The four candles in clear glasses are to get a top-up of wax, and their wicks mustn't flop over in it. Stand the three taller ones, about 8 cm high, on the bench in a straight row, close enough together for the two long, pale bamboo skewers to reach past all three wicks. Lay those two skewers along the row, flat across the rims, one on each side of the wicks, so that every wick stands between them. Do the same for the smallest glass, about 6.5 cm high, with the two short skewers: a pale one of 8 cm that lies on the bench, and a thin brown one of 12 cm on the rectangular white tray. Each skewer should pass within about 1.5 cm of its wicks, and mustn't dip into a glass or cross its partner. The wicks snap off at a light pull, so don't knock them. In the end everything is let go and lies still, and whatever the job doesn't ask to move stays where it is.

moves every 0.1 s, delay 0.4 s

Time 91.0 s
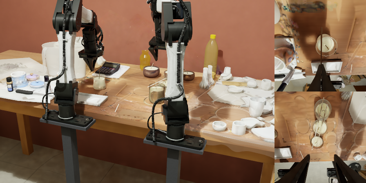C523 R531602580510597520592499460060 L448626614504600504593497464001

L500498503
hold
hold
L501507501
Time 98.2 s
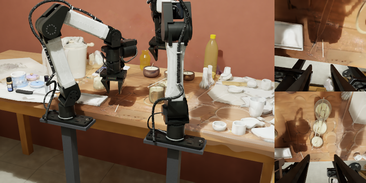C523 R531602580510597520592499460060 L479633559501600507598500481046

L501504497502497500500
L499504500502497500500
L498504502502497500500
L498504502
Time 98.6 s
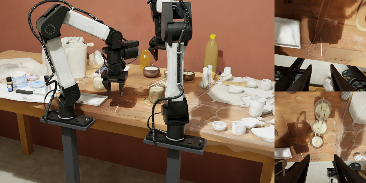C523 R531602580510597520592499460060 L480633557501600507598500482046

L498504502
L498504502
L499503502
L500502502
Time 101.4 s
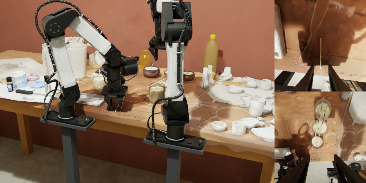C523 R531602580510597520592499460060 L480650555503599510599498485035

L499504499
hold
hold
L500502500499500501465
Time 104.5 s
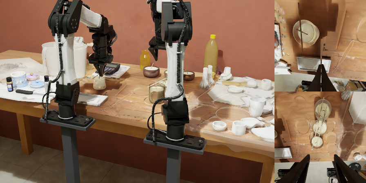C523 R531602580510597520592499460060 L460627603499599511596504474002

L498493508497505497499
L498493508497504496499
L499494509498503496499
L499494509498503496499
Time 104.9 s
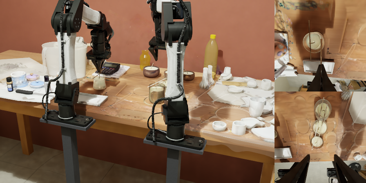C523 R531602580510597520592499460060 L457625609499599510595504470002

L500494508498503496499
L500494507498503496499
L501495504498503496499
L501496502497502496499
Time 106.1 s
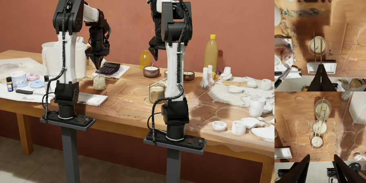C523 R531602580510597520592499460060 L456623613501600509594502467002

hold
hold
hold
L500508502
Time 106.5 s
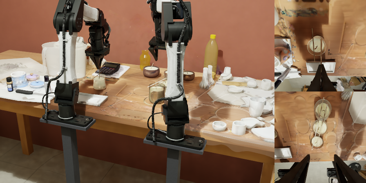C523 R531602580510597520592499460060 L456623613503600507594500466002

L500515504502500500499
L500515504
L499519503
L499519503
L498520502
L499519502
L499515502
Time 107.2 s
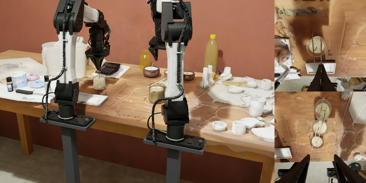C523 R531602580510597520592499460060 L456625613503600507594500466002

L498514501
L497514501
L497516499500500501499
L497515500
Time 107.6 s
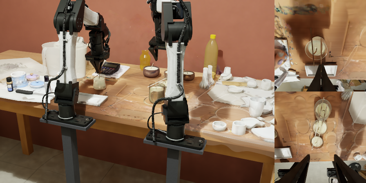C523 R531602580510597520592499460060 L456629613503600508594500466002

L498513500
L498510499
L498508499
L498508499
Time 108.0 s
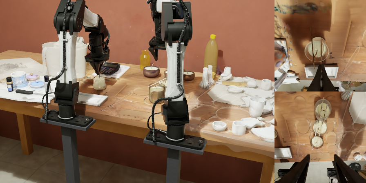C523 R531602580510597520592499460060 L456631614503600508594500466002

L498506499
L499503501
hold
hold
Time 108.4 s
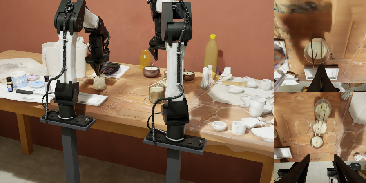C523 R531602580510597520592499460060 L455632613503600507594500466002

hold
hold
hold
L499500499500500500514
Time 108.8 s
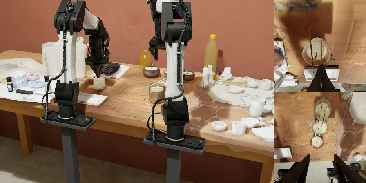C523 R531602580510597520592499460060 L455634613503600508594500466002

L499500499499500500512
L499500499500500500509
hold
hold
hold
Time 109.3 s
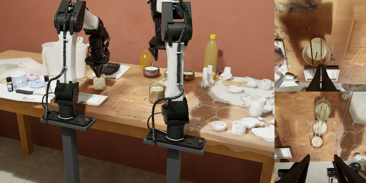C523 R531602580510597520592499460060 L455634613503600508594500466013

L500489499
L500478497499500500500
L499460494502498499517
L498442491506497498517
L496431486510495497529
L495426481512493496521
L496438483511492496520
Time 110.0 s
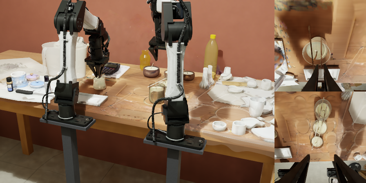C523 R531602580510597520592499460060 L455632613503600506594500466021

L496452485508492497510
L498471490504494498505
L499481494502496499500
L500485497502497499500
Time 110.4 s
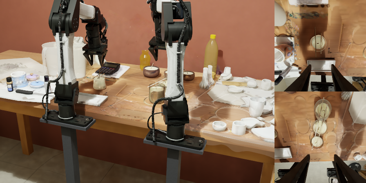C523 R531602580510597520592499460060 L454613610506598519595500469055

L500485499503497499500
L500485500503497499500
L500485500503497499500
L500486500503498499500
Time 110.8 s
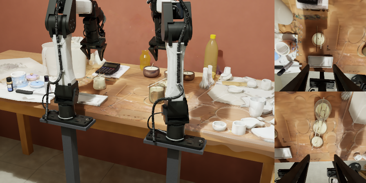C523 R531602580510597520592499460060 L454610607506598520596500471059

L500490499
L500495499
hold
hold
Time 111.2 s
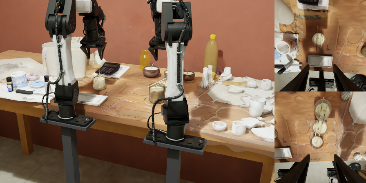C523 R531602580510597520592499460060 L454608607506598521596500473059

hold
hold
hold
hold
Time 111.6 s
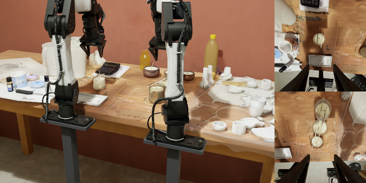C523 R531602580510597520592499460060 L453606607506597522597499474059

hold
hold
hold
hold
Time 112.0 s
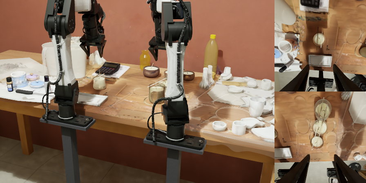C523 R531602580510597520592499460060 L453606607507597522597499474059

hold
hold
hold
hold
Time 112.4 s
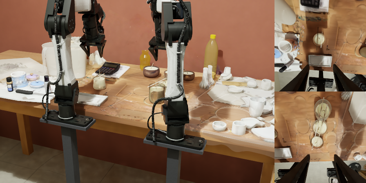C523 R531602580510597520592499460060 L453606607507597522597499474059

hold
hold
hold
hold
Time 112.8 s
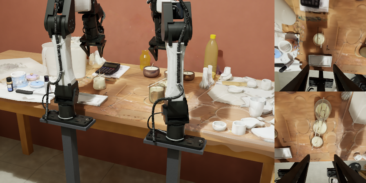C523 R531602580510597520592499460060 L453606607507597522597499474059

done
